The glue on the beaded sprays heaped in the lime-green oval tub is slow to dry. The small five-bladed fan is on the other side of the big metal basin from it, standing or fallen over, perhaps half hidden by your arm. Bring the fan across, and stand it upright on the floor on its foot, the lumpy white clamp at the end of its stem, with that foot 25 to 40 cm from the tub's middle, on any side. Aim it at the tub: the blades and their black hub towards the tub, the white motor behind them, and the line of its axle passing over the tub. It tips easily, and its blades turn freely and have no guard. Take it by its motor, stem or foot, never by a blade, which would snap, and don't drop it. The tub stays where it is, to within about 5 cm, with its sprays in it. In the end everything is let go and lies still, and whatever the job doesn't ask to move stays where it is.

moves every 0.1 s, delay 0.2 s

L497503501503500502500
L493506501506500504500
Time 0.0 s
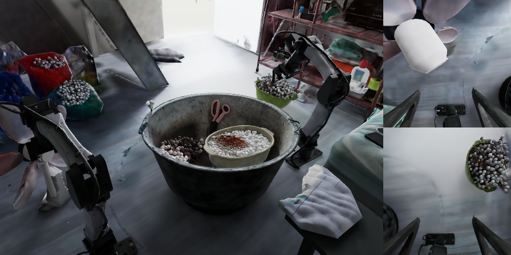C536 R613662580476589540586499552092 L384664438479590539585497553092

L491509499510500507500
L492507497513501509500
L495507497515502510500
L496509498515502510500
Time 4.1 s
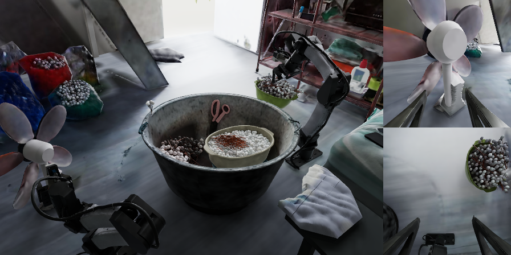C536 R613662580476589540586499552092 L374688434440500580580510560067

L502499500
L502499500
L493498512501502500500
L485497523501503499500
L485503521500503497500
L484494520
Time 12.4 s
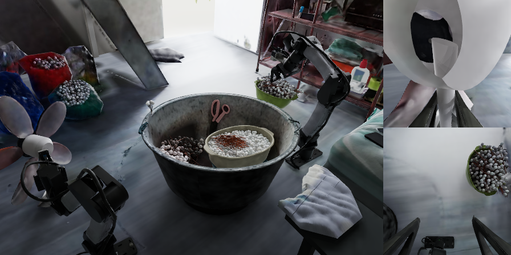C536 R609661581473586543583498556092 L366685450444505583583505555027

R472476494519484501500 L513463503502499504490
R472476492519483501500 L516460506501500506490
R472475492518483501500 L517458507500500508490
R471475492518482501500 L519456510499501510490
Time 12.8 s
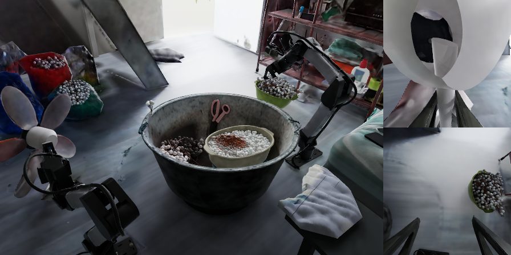C536 R599654581462576553573490568092 L371677451446504584584506554027

R470475493518482501500 L520455512499501512490
R469475492518482501500 L520456513499501513490
R468475492518482501500 L520457514498501513490
R468475492519482501500 L520459514498500513490
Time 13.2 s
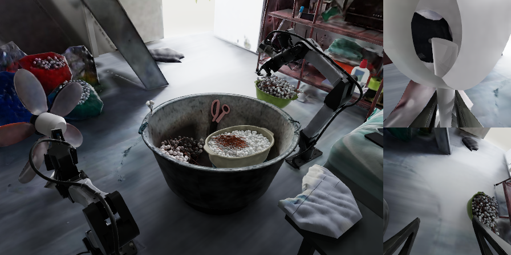C536 R586645579447562558558476578092 L381663456451501587586514549027

R467475493519482501500 L520459514498500514490
R467478493518482501500 L519459513498500514490
R466480493518482501500 L519461513497499513490
R475489494512486500500 L510473509498498510490
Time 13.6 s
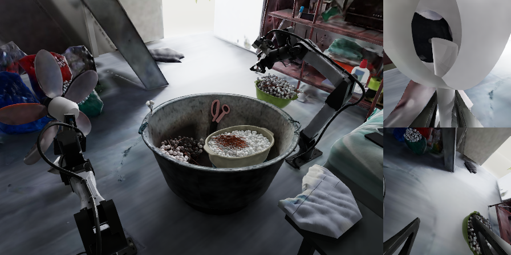C536 R576636578436549559546463581092 L389653461456498590587523544027

R474492493512486499500 L510476511497498510490
R471488493514484501500 L512478513496498510490
R475491493511487501500 L510483512496499508490
R476493492512486500500 L513477513497499509490
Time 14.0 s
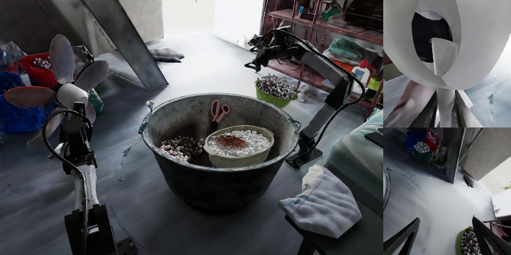C536 R566629577425535556535450579092 L396642465458495591585533541027

R473490490514485501500 L515474514497499510490
R477492491511487501500 L511480513497499509490
R477495488512486501500 L514478512498499510490
R475492487515485502500 L516477514497499511490
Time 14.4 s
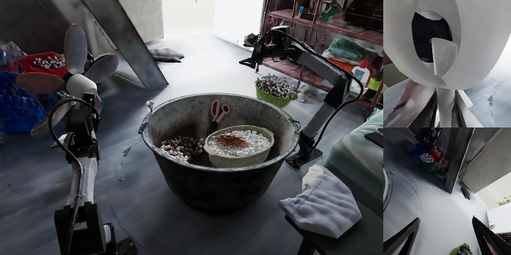C536 R559625575418526550527440575092 L403634469463492592584540537027

R480495488512487501500 L513483513497499509490
R481497486512487501500 L515481514497499510490
R480495483515486502500 L518479515497498511490
R483497485512488501500 L514483514497498510490
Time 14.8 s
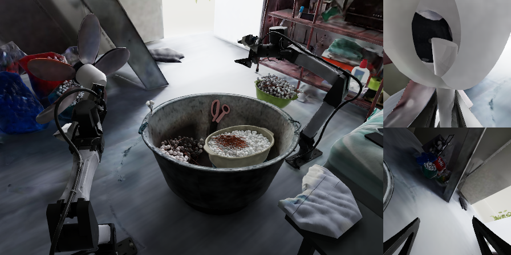C536 R553622573411516543521431569092 L409627471465490593581546536027

R485498481513487501500 L517482513497499511490
R485496479515486503500 L520480514497499512490
R487499481512488502500 L516484513497498510490
R490499477514488502500 L519483514497499511490
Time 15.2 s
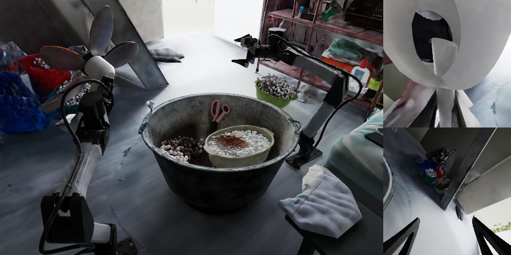C536 R548619569406506534517422561092 L416620475466487593577553535027

R491495472517487504500 L522483515496499512490
R495496475514489503500 L518487514496499510490
R499494471515488503500 L522486514497499511490
R500491466517487505500 L525485515497499512490
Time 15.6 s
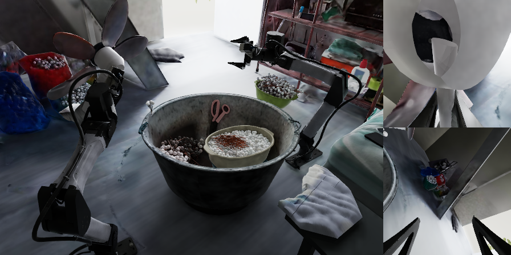C536 R544620564403500524513415551092 L424612477470484594573559533027

R501492470514489505500 L520489514497499510490
R502495467515488505500 L524488514497500511490
R503497463518488506500 L528486513497499512490
R503497468515490504500 L523489512497499511490
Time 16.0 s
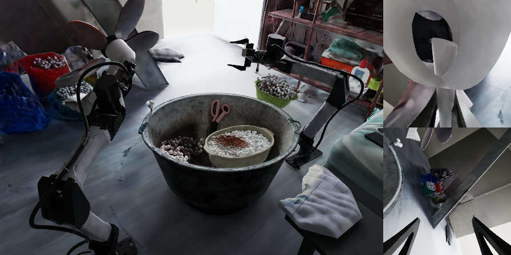C536 R543618556401492513513409540092 L431607480471482594569565533027

R505497465516489505500 L527489512497500512490
R506496461518489507500 L530489513497499512490
R506498467514490505500 L526492512497499511490
R506498464515490506500 L531492512497501512490
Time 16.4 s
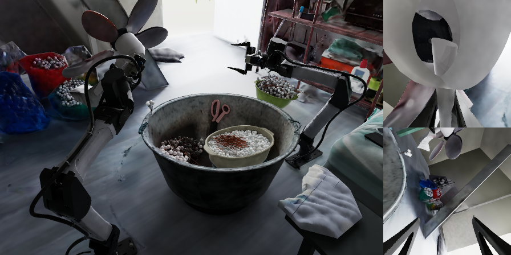C536 R543618546401485501515405526092 L439600481473480594564570533027

R507497459518490508500 L533491513496500512490
R506498466514492506500 L528494512497500511490
R506496464515492507500 L533496511496501512490
R505493461517492510500 L537498511495500513490
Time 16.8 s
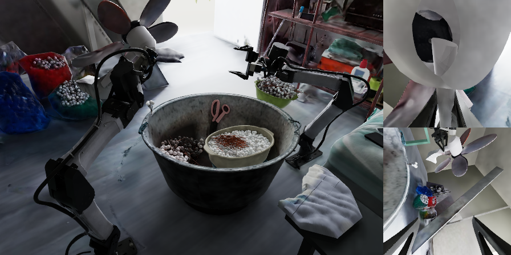C536 R544619536403481489518403516092 L447595482475478594560573533027

R505496466514493508500 L533499511495500511490
R502493466515495509500 L536502510494501512490
R500488463516495511500 L537504510494500512490
R499488467514496510500 L535504510495501511490
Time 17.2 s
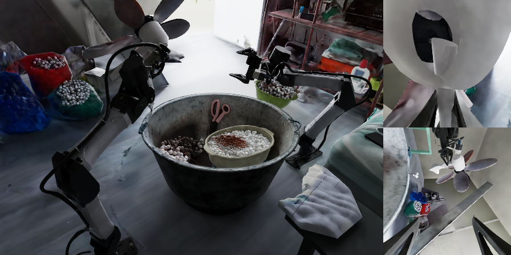C536 R544617524406475476525403502092 L457591482477477595555577532027

R493487472512499510500 L537507510494501512490
R486483472511501511500 L537509510494501512490
R482477469512502512500 L540509509493501512490
R489475482509504511500 L532511510494502511490
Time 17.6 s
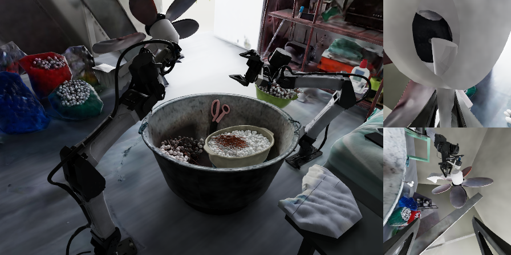C536 R542615511412470464535407492092 L465589482478478595551580530027

R490468484508505512500 L532514510493501511490
R487465482507505513500 L533516509493501511490
R481464475507505514500 L539517508492501511490
R486472484505505511500 L534518509493502511490
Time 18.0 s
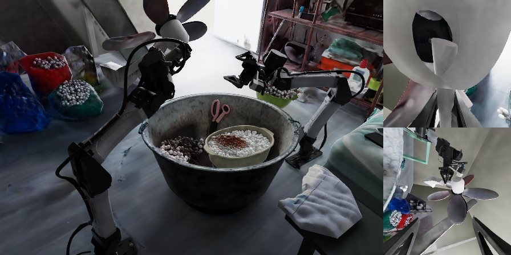C536 R537612503414467461541410485092 L472589482479480596548583528027

R486474487504506509500 L534520509493501511490
R487473488503506509500 L532521509492500511490
R487472485503506509500 L532520508492501510490
R488477488502506508500 L530520508493501510490
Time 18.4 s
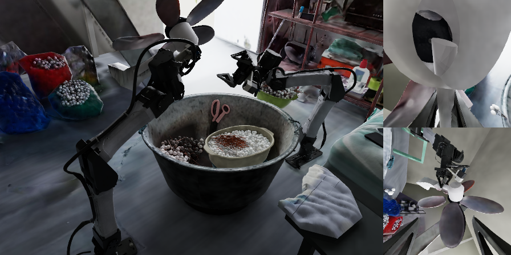C536 R530606495416463460548415479092 L479590481479484596544586524027

R493479494502505507500 L525518508495501508490
R495480496501505507500 L524518508495501508490
R497480496501504506500 L523518508494501509490
R497481495500503506500 L523519508494501509490
